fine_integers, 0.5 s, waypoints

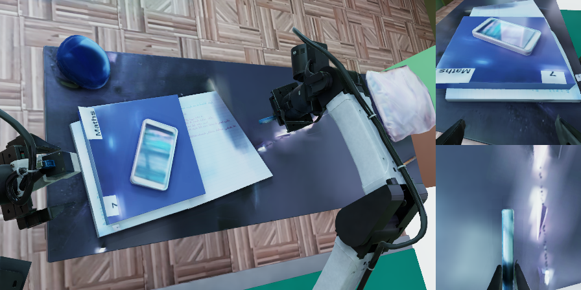R 479 -215 55, 18 -28 -94, -81 -58 2, 10. L 191 210 57, 44 -77 -47, -87 -50 1, 90. Camera 45 263 726, 38 -41 -83, 16 -85 50
47857,-21538,5460,26162,-13432,4321,1046,19102,21029,5669,20161,-11548,11960,9043

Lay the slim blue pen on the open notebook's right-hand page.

36444,-15583,6881,25846,-14220,4516,0,19077,21014,5676,20151,-11543,11937,9136
